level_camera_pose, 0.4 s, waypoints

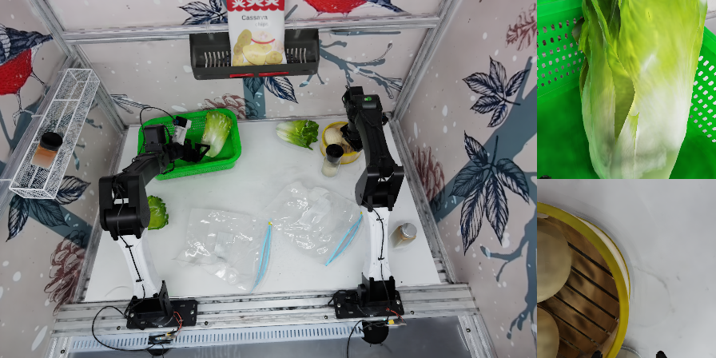R 298 854 662, 22 96 16, 48 3 -88, 30. L -279 876 693, 54 52 66, 84 -24 -49, 92. Camera 969, -1 85 53, 100 2 0
R575714416522596516548503412030 L430719423554552566584476451092

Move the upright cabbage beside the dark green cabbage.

R576721417522596514549502413029 L436724431547558567587485452093
